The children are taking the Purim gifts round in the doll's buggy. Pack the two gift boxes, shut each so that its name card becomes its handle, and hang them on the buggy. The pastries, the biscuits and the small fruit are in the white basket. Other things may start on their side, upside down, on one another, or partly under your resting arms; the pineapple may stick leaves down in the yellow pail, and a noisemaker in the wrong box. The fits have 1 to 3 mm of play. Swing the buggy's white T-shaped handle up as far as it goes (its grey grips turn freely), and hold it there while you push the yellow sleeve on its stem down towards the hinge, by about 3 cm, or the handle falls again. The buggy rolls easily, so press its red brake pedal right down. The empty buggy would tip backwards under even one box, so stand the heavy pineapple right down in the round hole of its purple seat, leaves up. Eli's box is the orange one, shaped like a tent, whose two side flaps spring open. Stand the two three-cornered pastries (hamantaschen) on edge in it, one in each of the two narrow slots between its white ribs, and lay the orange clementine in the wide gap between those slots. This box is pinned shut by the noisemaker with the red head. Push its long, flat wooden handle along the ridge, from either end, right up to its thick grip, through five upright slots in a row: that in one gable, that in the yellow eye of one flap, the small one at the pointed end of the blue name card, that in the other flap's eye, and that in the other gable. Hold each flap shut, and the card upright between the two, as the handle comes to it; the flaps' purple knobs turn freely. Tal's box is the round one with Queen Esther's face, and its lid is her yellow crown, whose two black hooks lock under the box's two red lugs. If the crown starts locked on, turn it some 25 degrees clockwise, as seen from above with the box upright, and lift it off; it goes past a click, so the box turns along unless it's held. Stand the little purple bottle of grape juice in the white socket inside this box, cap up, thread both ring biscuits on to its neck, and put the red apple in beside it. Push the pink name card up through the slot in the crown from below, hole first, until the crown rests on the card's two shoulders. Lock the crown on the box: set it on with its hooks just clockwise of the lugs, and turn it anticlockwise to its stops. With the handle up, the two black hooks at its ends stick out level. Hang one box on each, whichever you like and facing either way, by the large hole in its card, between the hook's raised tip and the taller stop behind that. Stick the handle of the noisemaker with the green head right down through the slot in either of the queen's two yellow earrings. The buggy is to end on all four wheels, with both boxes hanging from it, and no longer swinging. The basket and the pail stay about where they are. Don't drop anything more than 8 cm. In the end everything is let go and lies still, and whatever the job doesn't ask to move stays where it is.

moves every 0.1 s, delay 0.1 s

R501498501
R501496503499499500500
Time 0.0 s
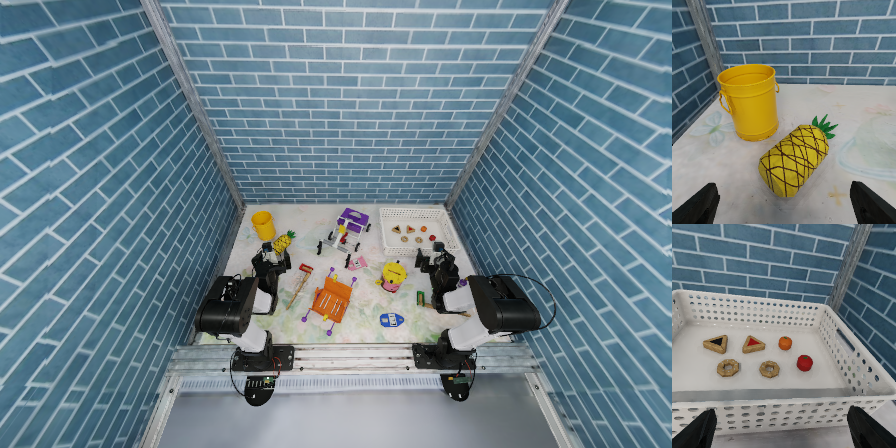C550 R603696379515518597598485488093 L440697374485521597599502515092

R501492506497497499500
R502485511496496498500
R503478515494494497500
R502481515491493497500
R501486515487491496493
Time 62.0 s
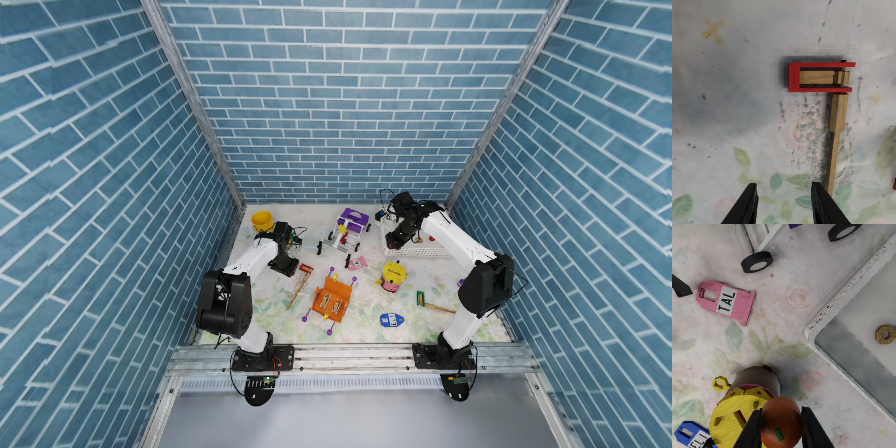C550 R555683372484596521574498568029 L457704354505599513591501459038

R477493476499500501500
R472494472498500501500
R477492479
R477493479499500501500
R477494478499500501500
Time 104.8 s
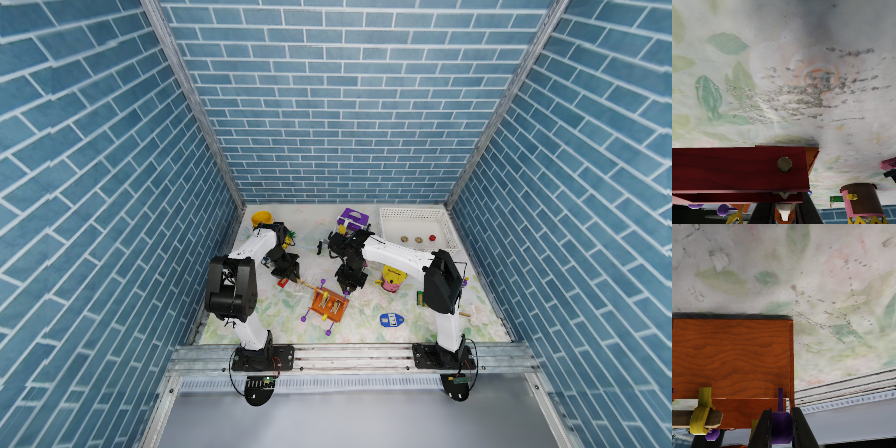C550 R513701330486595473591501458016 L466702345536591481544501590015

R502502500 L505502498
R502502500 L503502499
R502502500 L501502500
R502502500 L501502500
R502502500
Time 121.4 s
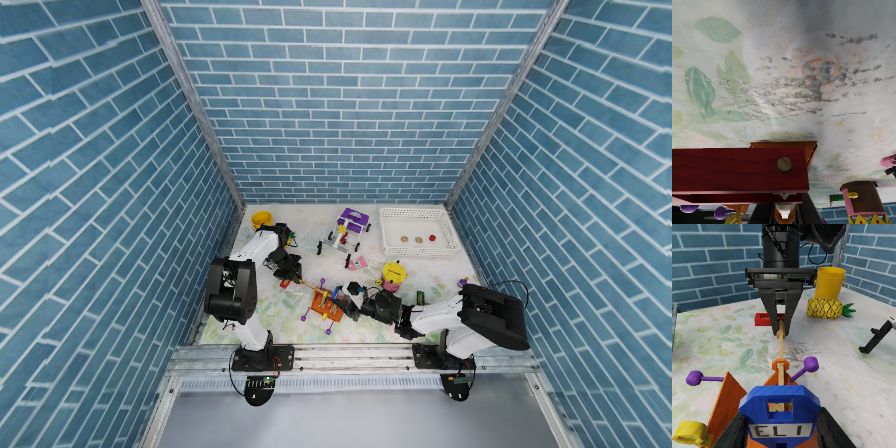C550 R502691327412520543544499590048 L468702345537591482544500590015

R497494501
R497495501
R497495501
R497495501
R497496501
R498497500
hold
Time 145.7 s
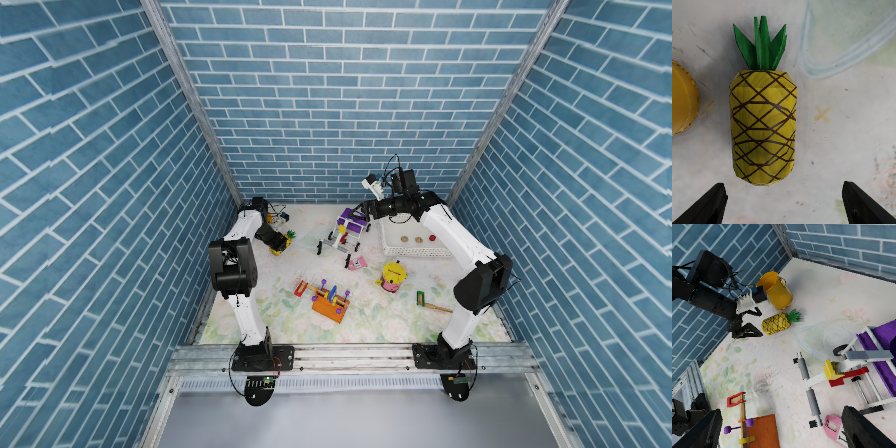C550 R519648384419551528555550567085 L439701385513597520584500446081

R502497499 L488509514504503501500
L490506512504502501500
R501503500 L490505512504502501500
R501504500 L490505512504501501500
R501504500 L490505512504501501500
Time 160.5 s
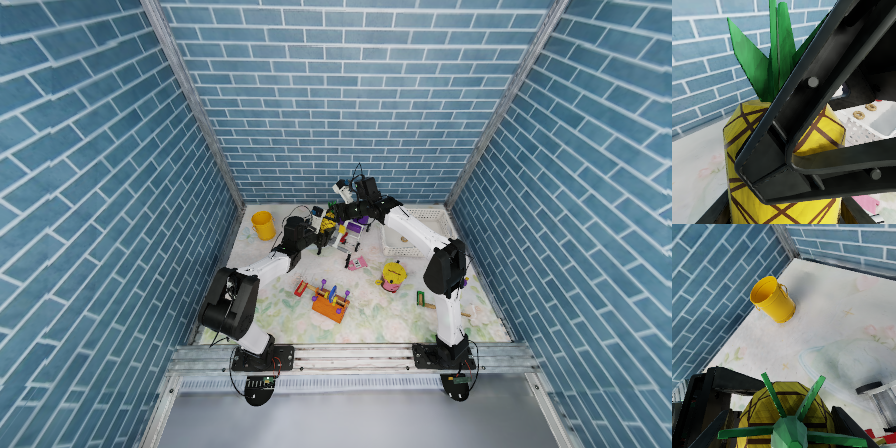C550 R495662395419552529556551565064 L496672388560528575579496438061

R499499497500499501489
R499499497500499501489
R499499497500499501489
R499499497
R499499497
R499498497 L500498500
R500497498 L500497501
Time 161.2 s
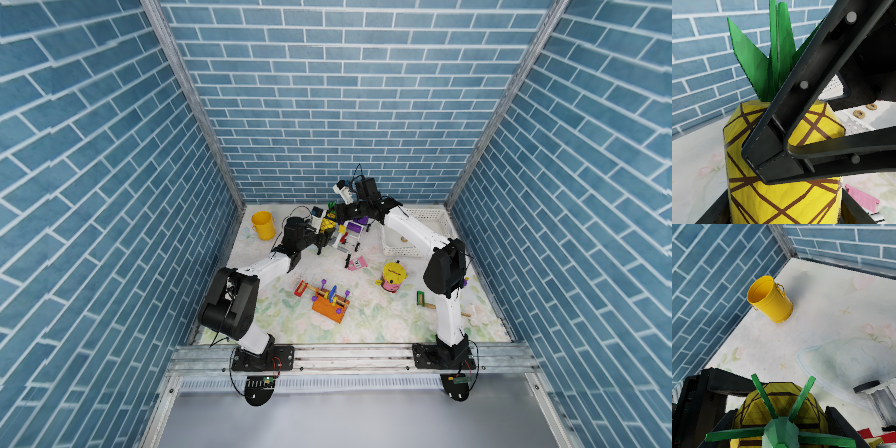C550 R495663395420552529556551565060 L496673388560529575579496438061

R500496498 L500496501
R500495498 L501495501
R500495498 L501495501
R500496498 L501495501
R500496498 L501496501
R500496498 L501496501
R500496498 L501496501
R500496498 L500496501
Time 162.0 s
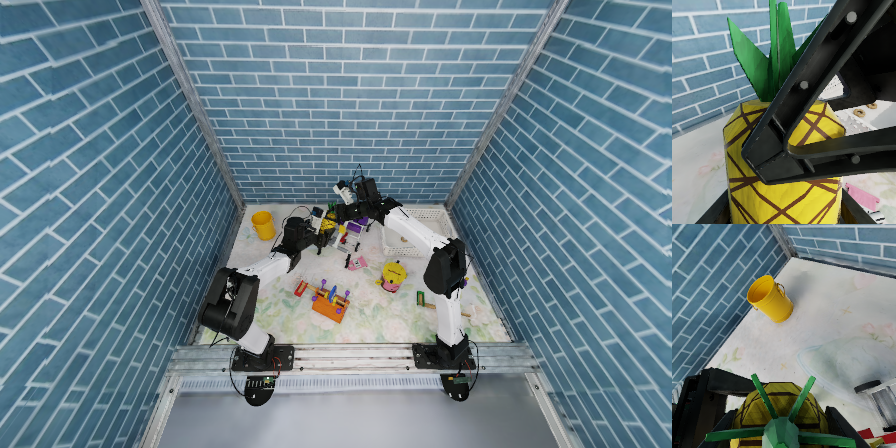C550 R495664395419552529556552564060 L496673388560529575579496438061

R500496498 L501496501
R500496498 L501496501
R500496498 L500496501
R499497498 L500497501
R499498498 L500497501
R499498498 L500498501
R499499498 L500498501
R499499498
R499499498
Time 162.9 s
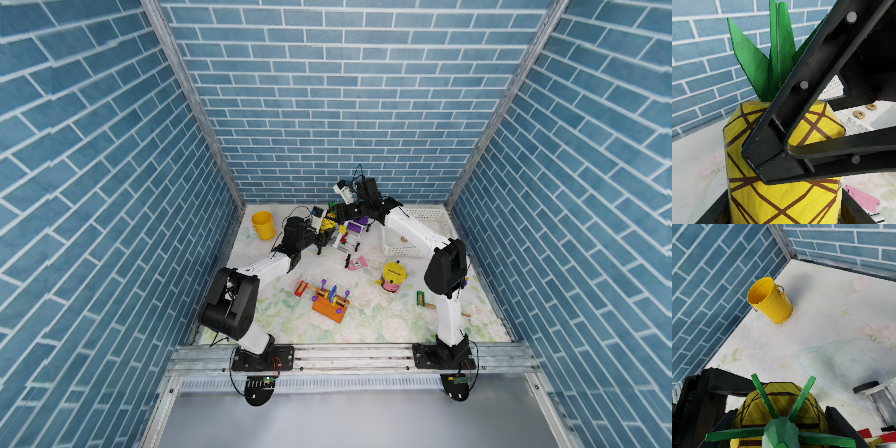C550 R495663395420551530557551565060 L496673388560528575578497438061

R499500498
R499500498
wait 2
L500500500500500500523
L500500500500500500523
L492501491499500500516
R502493509503502502490 L482520479492500503500
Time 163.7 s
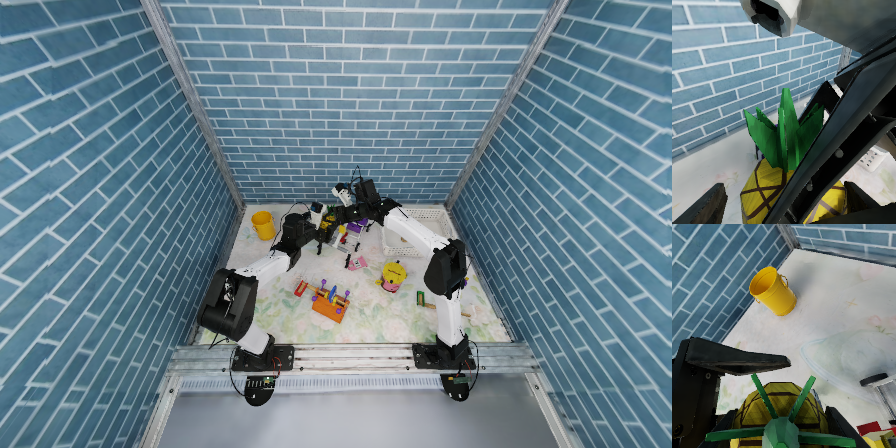C550 R494664392419553526555553564060 L497665390561520576578499438082

R503494512503503501490 L479524471492503508500
R503494512503503501490 L477529468492505513500
R513489510504503501490 L488540475492508519495
R522484508505503500490 L499551481491511523495
R532476512509501500490 L506560486490513525493
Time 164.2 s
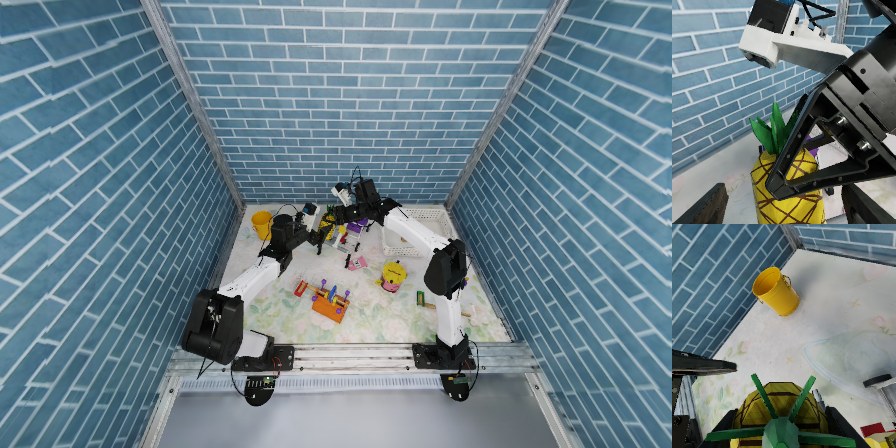C550 R494664392419553525555553565060 L492658382564518574575507434079

R540467516513501499490 L507561488489513526500
R536464514514500500490 L505559490489511523500
R533461517518498499490 L505560489488511524500
R529459518520496499490 L505561488488512524500
R524461516519496499490 L505559488488511522500
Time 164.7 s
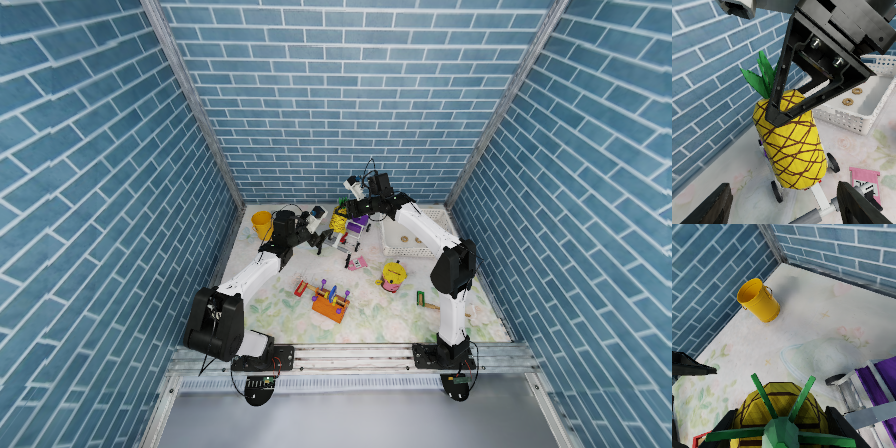C550 R506659399421552533557544569060 L494661381568528568563524427074

R523466525519498498490 L506560486488511523493
R523475532519499496490 L506561484488512524493
R518483530517500496490 L505559485487511522500
R516501538515501494490 L503559485488511523500
R514518543512503491490 L503560484488511524500
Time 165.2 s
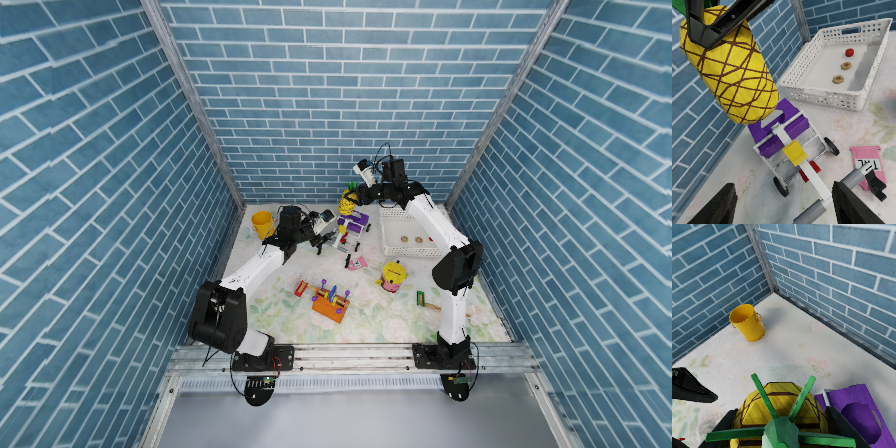C550 R514646407421545542556525579060 L497664381569539561549538421068

R511521542510503491490 L502559484488510523500
R514529539508505489490 L501559484488510524493
R518533535507505487490 L499560484488510525493
R517528530507505488490 L498558485488509523500
R517533529506505488490 L499560483488510525500
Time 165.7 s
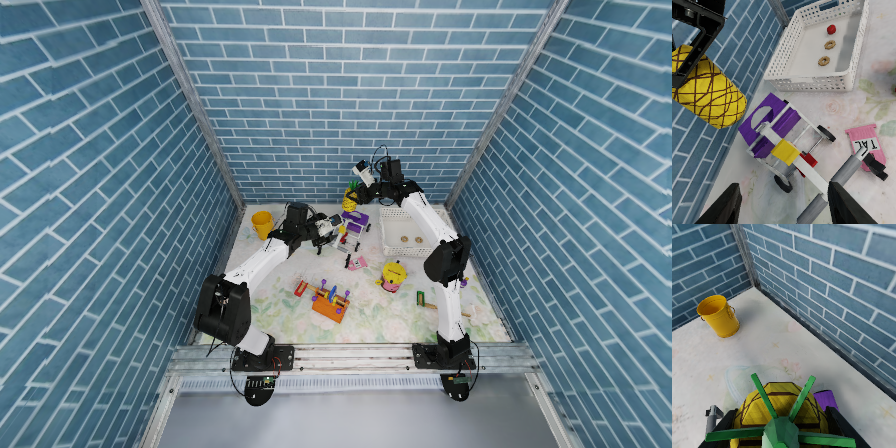C550 R517654418426548547559512580060 L501667380568548555532548418061

R518538527505505487490 L499561482488511527500
R514530522504505490490 L497558482488509524500
R513532519503505492490 L496558481488510526493
R511533517502504493490 L495560480489511528493
R510534515502504495490 L498560480489513530492
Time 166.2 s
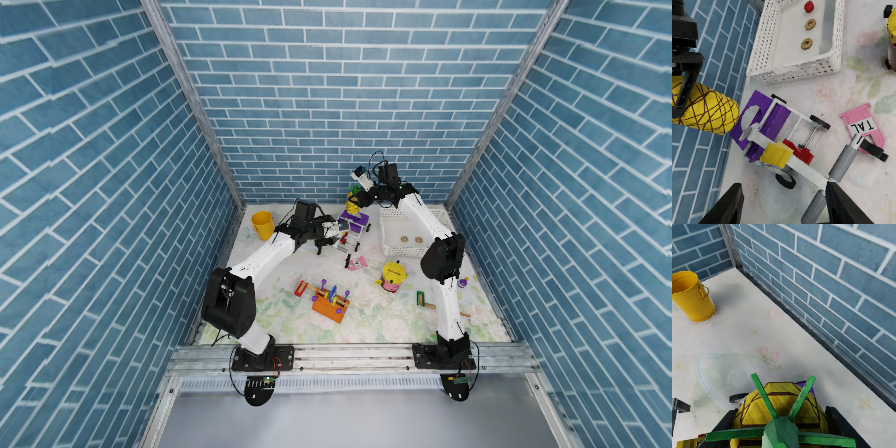C550 R520664423432555549561503580060 L504670380564558550514555418057

R509527515504504497490 L497561479489513531500
R508519515504504498490 L492559478488510527500
R508506514505504499490 L490559478488510528500
R507496513506503500490 L490558477488511528500
R506495513506503500490 L491555479488510526500
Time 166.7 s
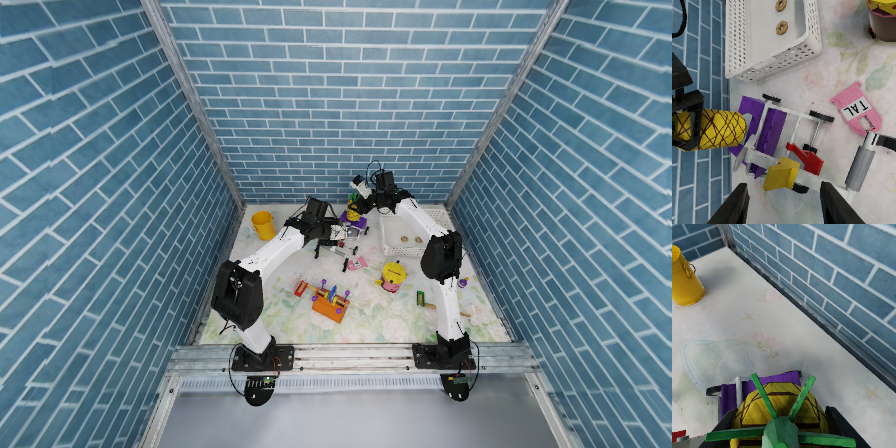C550 R520674424435558549561503579060 L508674379557569545492559420051

R507497511505503499490 L490555477488509525493
R507498511504503499490 L488555477488509525493
R507499509504503499490 L489554477488509526500
R506500507502502499490 L489553478488509525500
R503501505 L488553478488508525500
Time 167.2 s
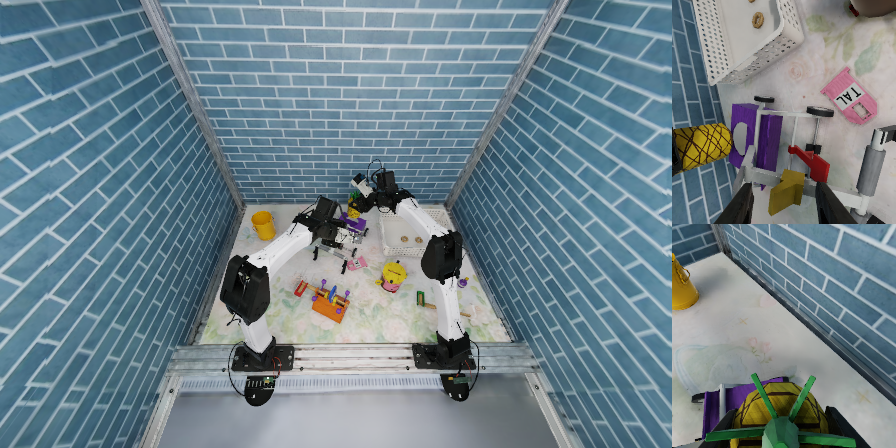C550 R521673426436556552563500578060 L511677378549576543475560424044

R500500501 L484551478487506522500
R498500500 L483549479486504519500
R498499500 L482547479486503516500
R498499500 L482545479486502515500
R498499500 L483545479486502514500
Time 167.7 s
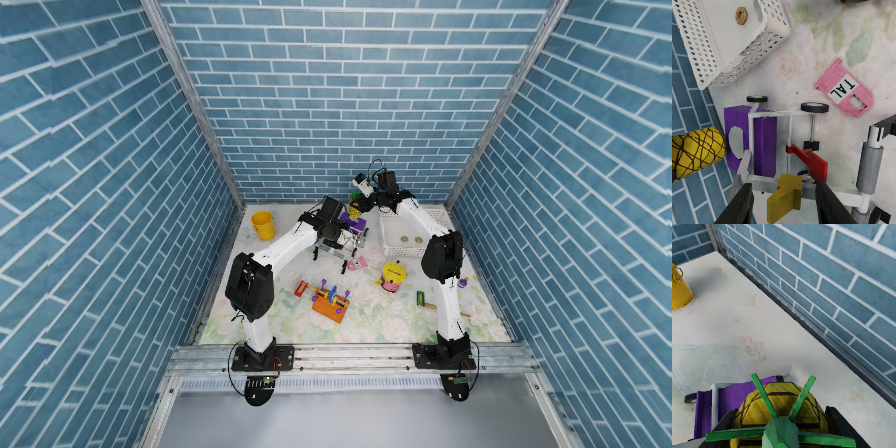C550 R522673427436556553563499577060 L512678378545579542466558426044

R498501499 L483545479485502514500
R498504499 L485541479486501512500
R498505498 L486533481488501510500
R499504498 L489521483491501507500
R499502498 L493511488494501504500
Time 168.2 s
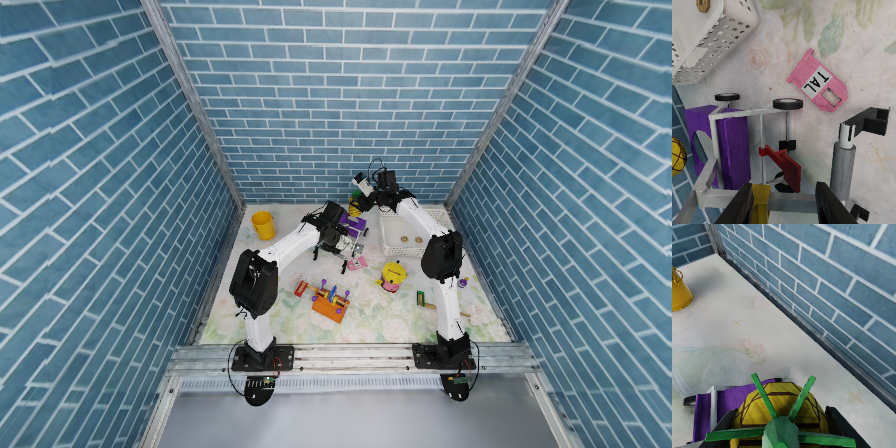C550 R522673427436556553563498577060 L509687375538586534461548422044

L496505493497500502500
L498503496
hold
hold
L501497501
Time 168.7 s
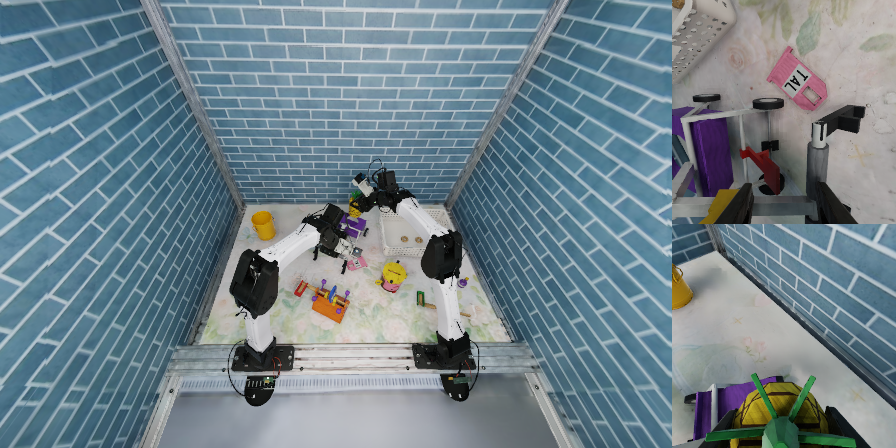C550 R522673427437556553563499577060 L507690373535589530459543420044

L501497501
L501497502
L501497501
L501497501
L501498501
L501498501
L501498501
L501498501
L500498501
hold
R496500495 L496499493
R492501490501500501490 L493499487
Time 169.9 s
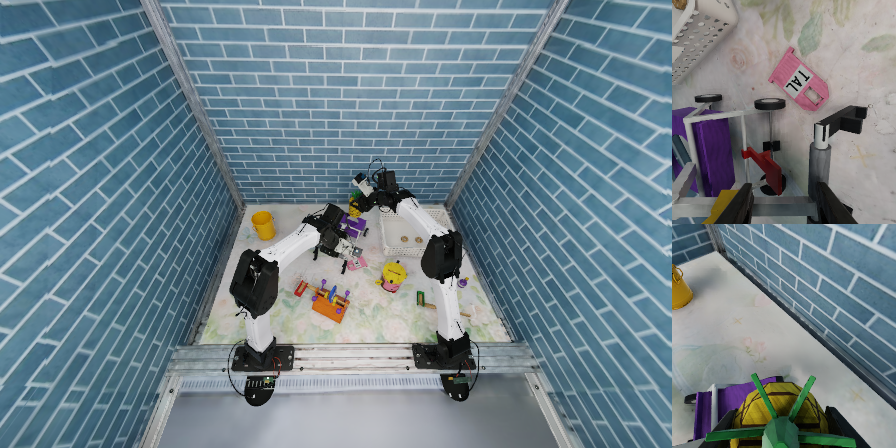C550 R522673427437556553563499577060 L508690373535588531459544420044

R493501490 L493498487
R493499487 L494493488
R494486488503500501490 L495493490
R494486488 L494496489
R495487488 L495497490
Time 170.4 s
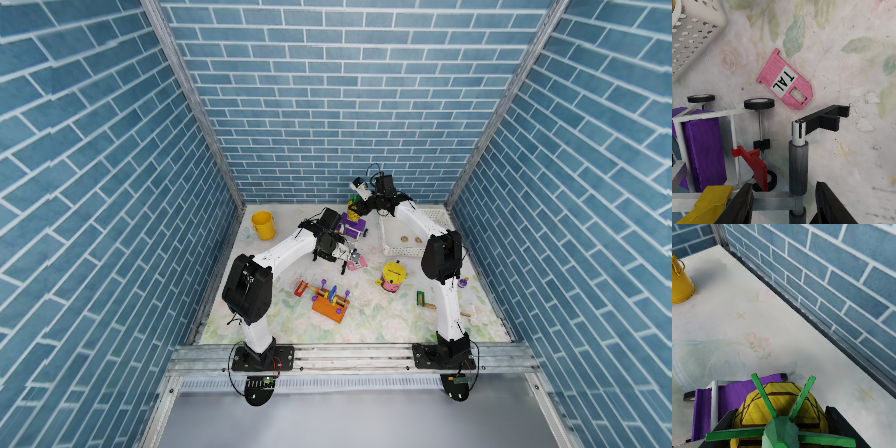C550 R521677425436557551562499578060 L505690368535589530458544420044

R497487490503502501490 L497496494
R497487489503502501490 L498496498
R497487489502502501490 L499496500
R496487488502502501490 L499497500
R496488488502502501490 L499497500
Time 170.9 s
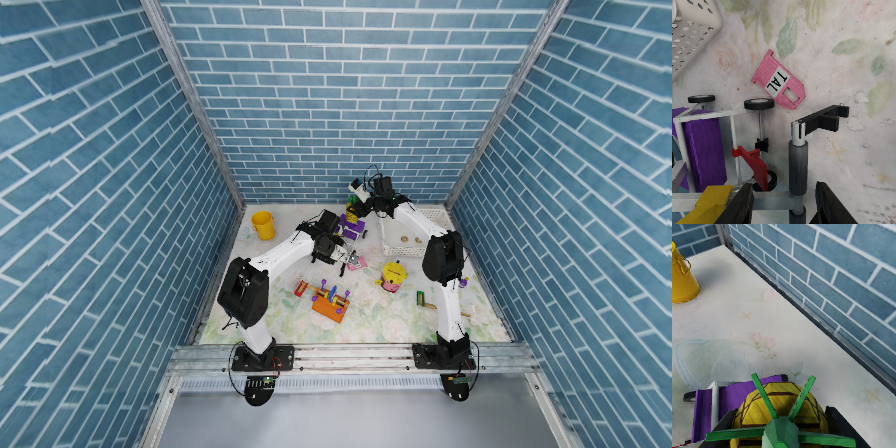C550 R519677423436557551562499579060 L504690366535589530458544420044

R497488490502502501490 L499497500
R499487492502502501490 L499497500
R500488494502502501490
R501488495502502501490
R501488495502502501490
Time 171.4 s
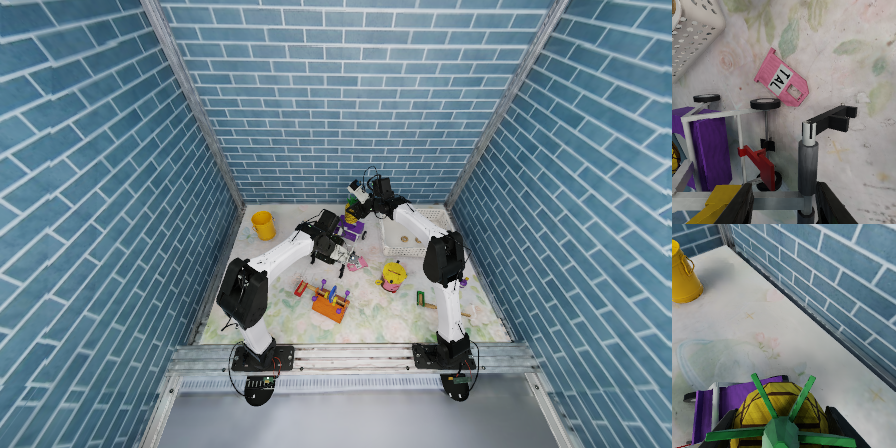C550 R518677421436557551562499579060 L504689366536588531459545420044

R501487495502502501490
R501488495
R501488497
R501490500
R501492502
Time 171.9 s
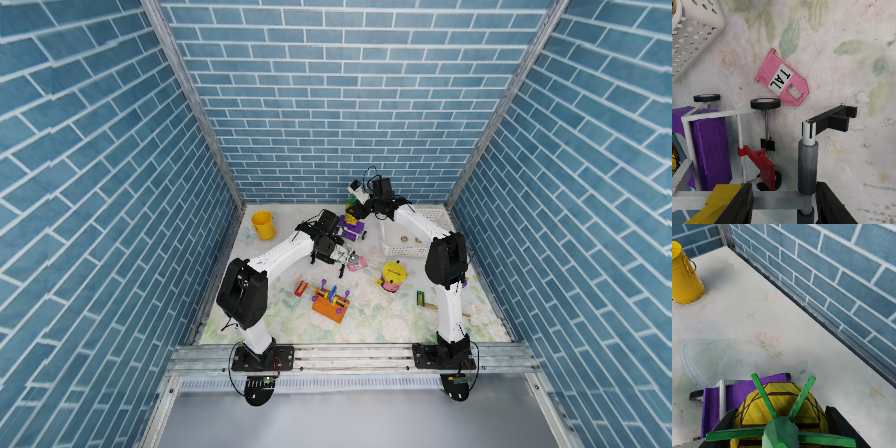C550 R518676419436557552563499578060 L504689366536588531459545420044

R500497502
R500499502
hold
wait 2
L499504497
L498507495
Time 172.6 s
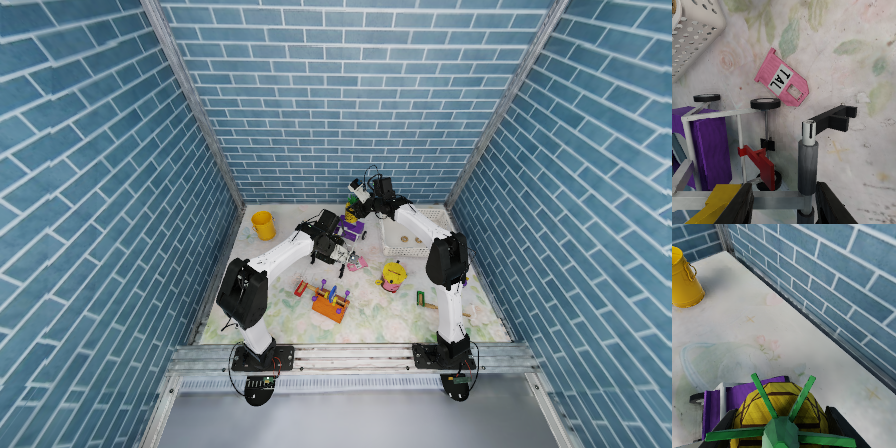C550 R518674420436556553563498578060 L504689365535588531459544420044

L497512493500500500515
L498512494501500499515
L500507497502500498509
L504506501502500498500
L507505505503500498500
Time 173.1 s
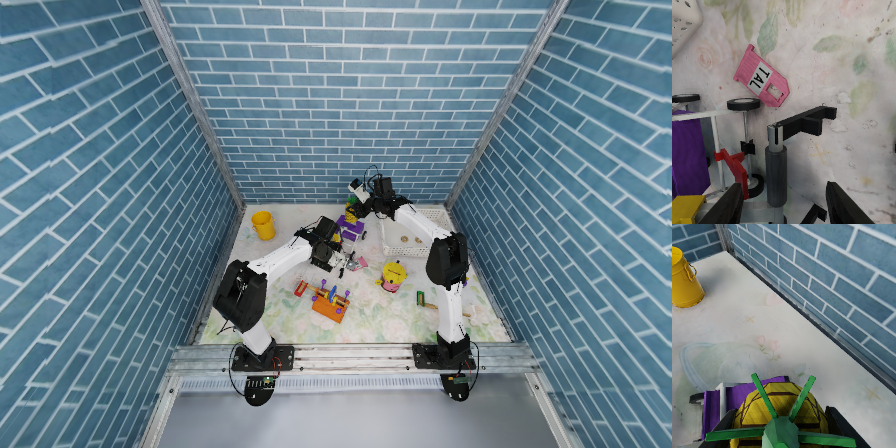C550 R518674420436555553563498578060 L502695362534589529459542419059

L508506505502500498500
L506506503
L506507504
L506510504
L507513504
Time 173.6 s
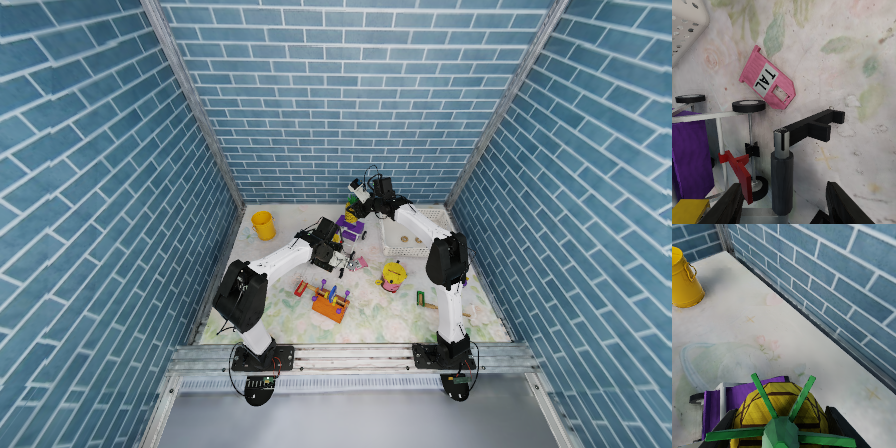C550 R518674420436555553563498578060 L503695363536588532460545420059

L507516503
L506515503
L505512502
L504509502
L503508501
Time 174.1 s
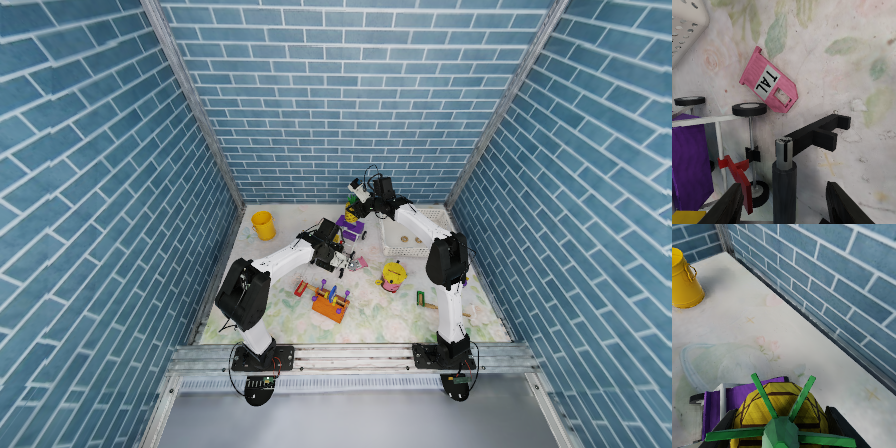C550 R518674420436555554563498578060 L504697364536587532460546420059

R500502500 L503509501
R500502500 L503509501
L503508500
L502504500
hold
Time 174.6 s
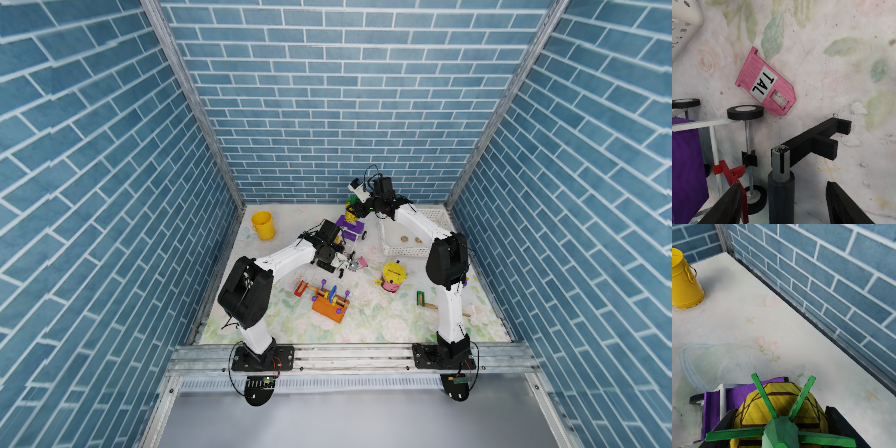C550 R518674420436555554563498578060 L505699364536588531460544420059

hold
hold
hold
hold
hold
hold
hold
hold
R500502500
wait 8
L500500500501500500460
L500500500501500500460
L500500500501500500467
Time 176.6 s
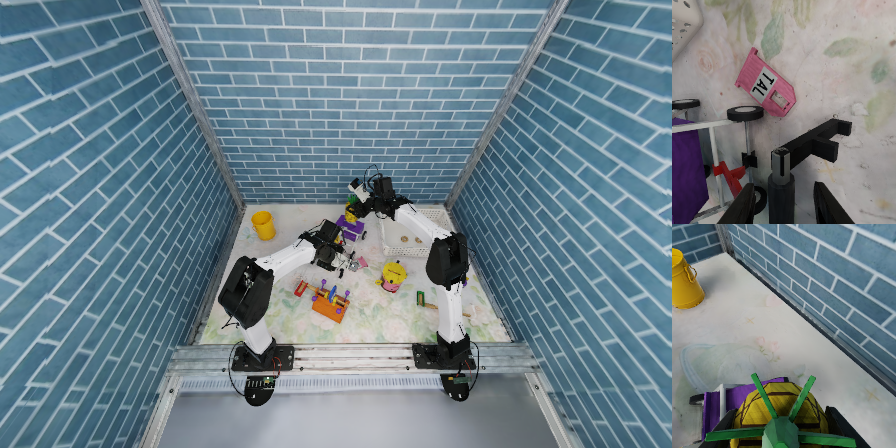C550 R518673420436555554563498578060 L505699364536588531460545420031

L500500500500500500489
L499500499500500500493
L499500499500500500493
L499500499500500500493
hold
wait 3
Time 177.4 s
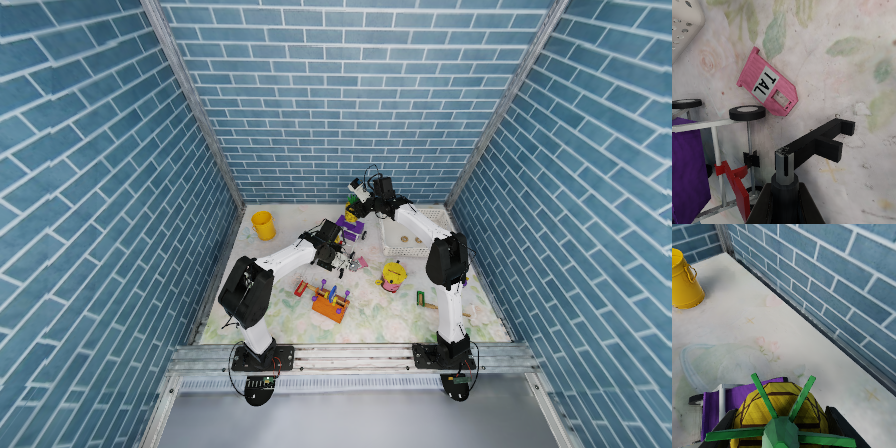C550 R518673420436555554563498578060 L505699364536588532460545420016

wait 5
R500502499 L501498503
R500502499501500500490 L501498506
R500503499 L502497509
R500503499502500500490 L504496510
R501501498 L506496512
R501498498503500501490 L507497514
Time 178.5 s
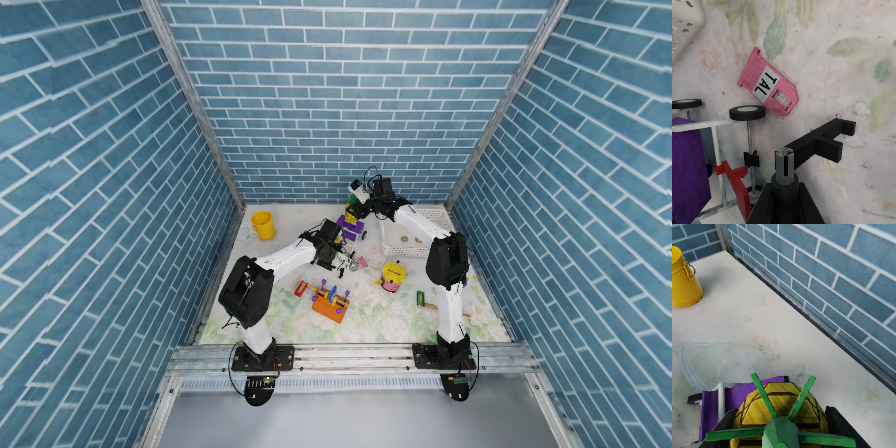C550 R518675420436555554563498578060 L505699365536588531460545420016

R501495498504500501490 L506497512
R501492499504500501490 L505497510
R501490498 L504497508
R501490496 L503497507
R502490496 L503497507
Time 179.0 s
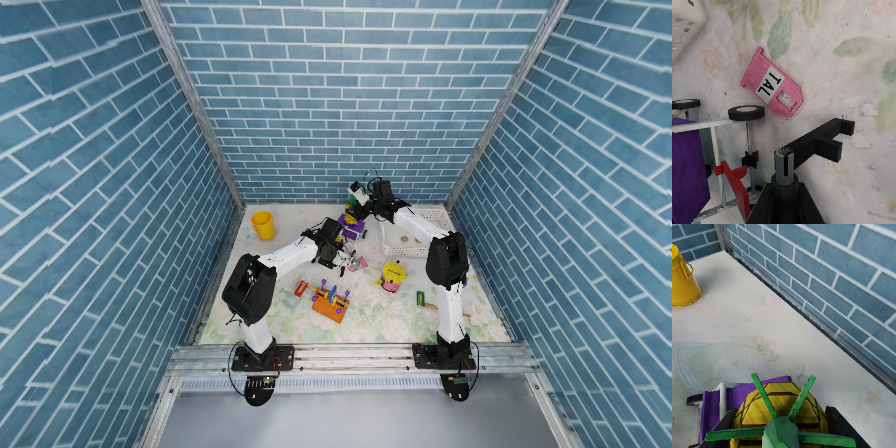C550 R518677420436554555563497578060 L506699366535588531460544420016

R502490496 L503497507
R502491496 L503497507
R501490497 L503497506
R501491498 L501498504
R501492499 L501499502
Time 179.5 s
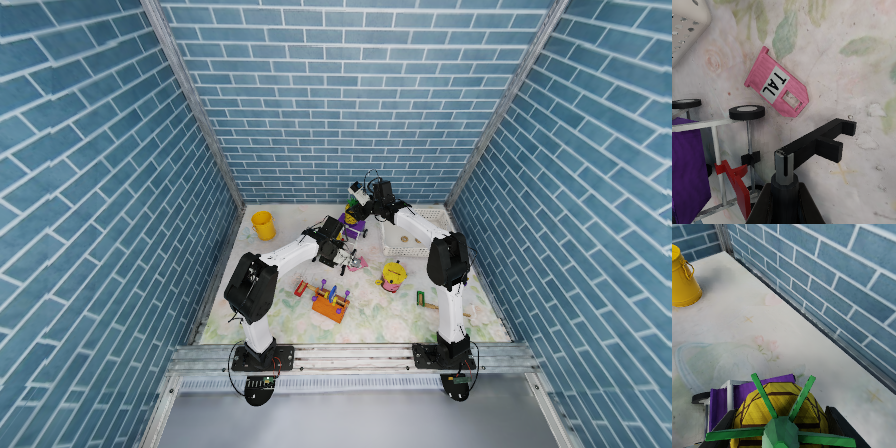C550 R518676420436553555563496578060 L507698367535588531460544420016

R501495499
hold
hold
hold
hold
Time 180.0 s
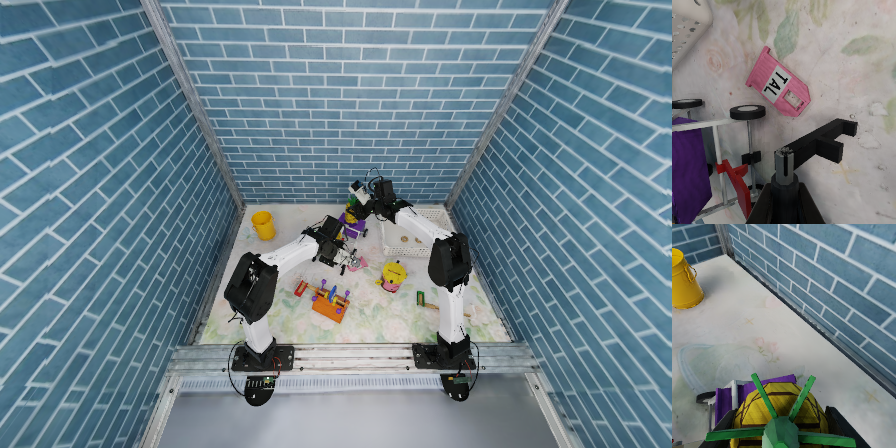C550 R518675419435553555563496578060 L507698368536588531459545420016

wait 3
R499502501498500500490
R499505501496501499490
R499508501495501499490
R499511502496501499490
R498517502496500499490
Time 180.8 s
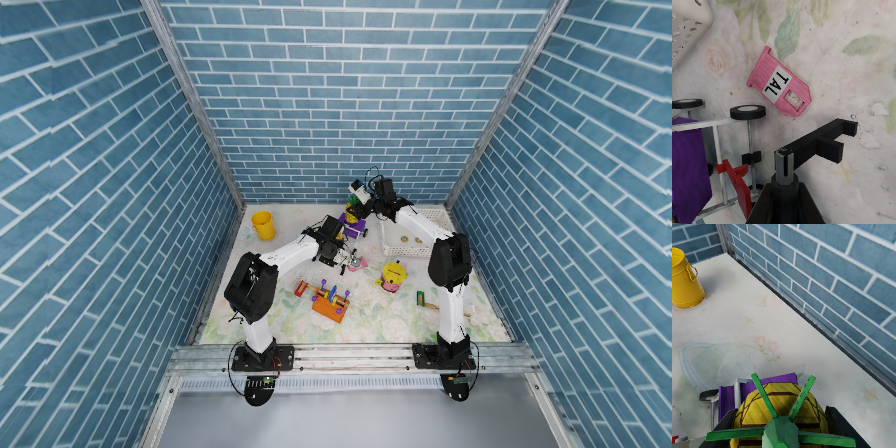C550 R519674419436554555563496578060 L507698368536588531459545420016

R498522502496500499490
R498524502496500499490
R498527502496501499490
R498531502496501499490
R498534502496501499490
R498535503497500499490
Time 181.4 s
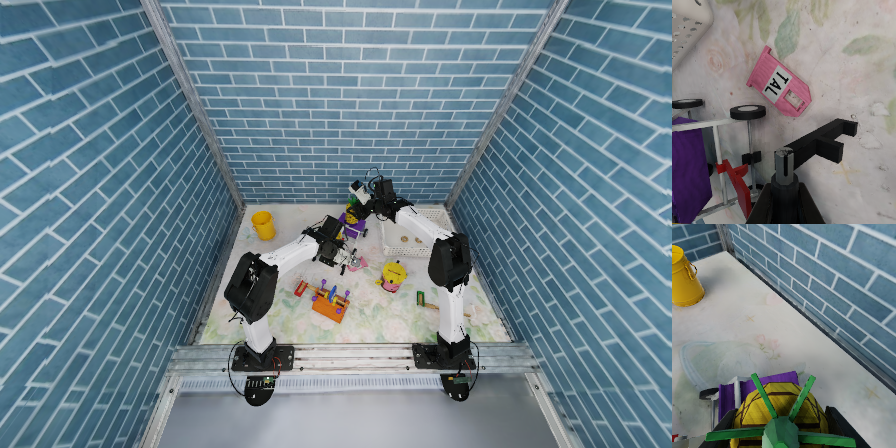C550 R519675418436555554563497578060 L507698368536588531459545420016

R497532504
R497531505
R497529505
R497529505
R497531504
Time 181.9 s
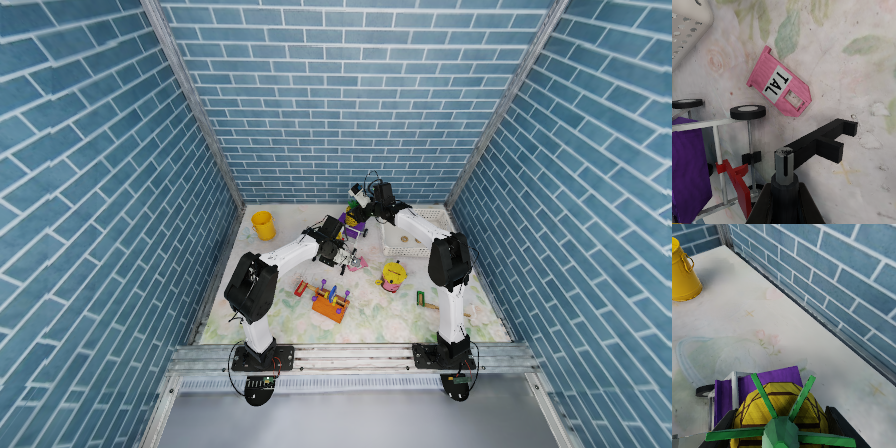C550 R519679418436555554563497578060 L507698368536588531459545420016

R497534504497500500490
R497536503496500500490
R498534503496500499490
R498533502495500499490
R498533502495500499490
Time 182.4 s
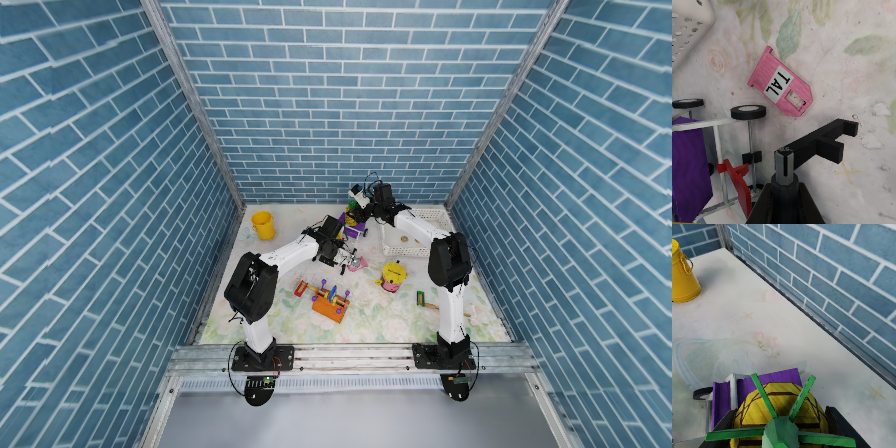C550 R519679419436553555563496578060 L507698368536588532460545421016

R498533502495500499490
R498533502495500499490
R499531501495501499490
R499531500494500498490 L499501497
R500530498493500498490 L499502495
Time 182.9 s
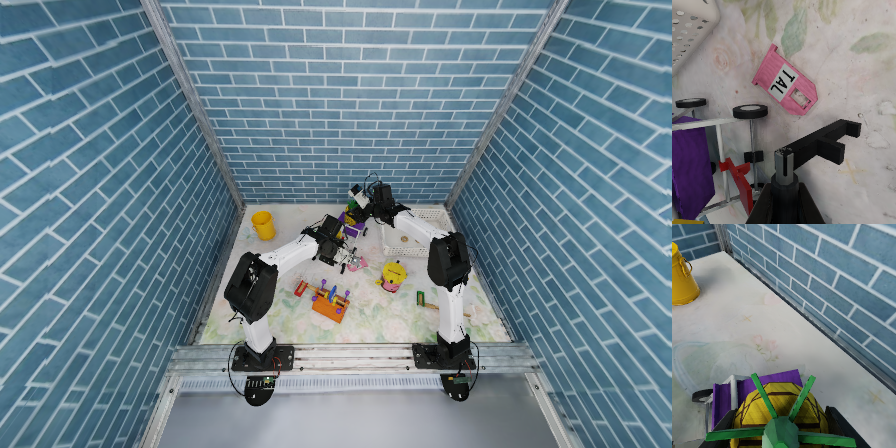C550 R518680420435551556563495578060 L507697369536587533460547421016

R501530497493500497490 L499503495
R502530496492501497490 L499503494
R502530496492501497490 L499503494
R502530496492501497490 L499503495
R502530496492501497490 L499503495
R502530496492501497490 L499502496
R502530496492501497490 L499502496
R502530496492501497490 L500502496
R502530496492501497490 L499502496
R502530496492501496490 L499502496
R502530496492501496490 L499502496
R502530496492501497490 L499502496
R502530496492501496490 L499502496
R502530496492501496490 L500502496
R502530496492501496490 L500502497
R502530496492501496490 L500502497
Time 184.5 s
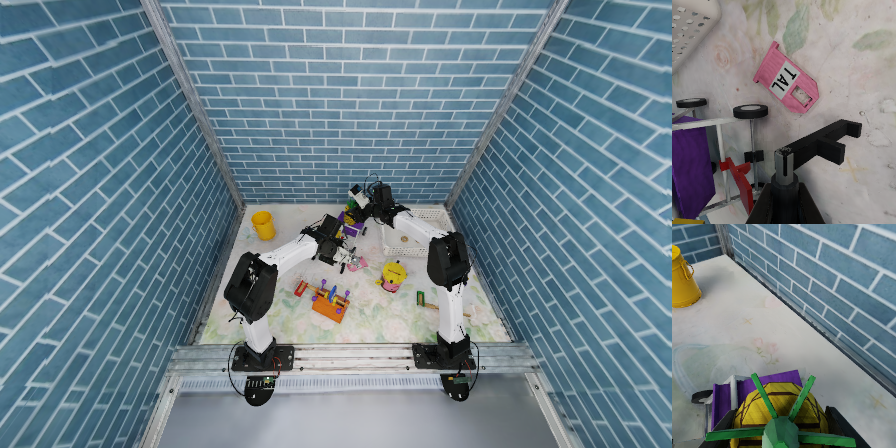C550 R517680420434550556562495578060 L506697370536587533461547421016

R503530497492501496490 L500502497
R503530497492502496490 L500502497
R503530497492502496490 L500501498
R503530497492502496490 L500501498
R503530497492502496490 L500501498
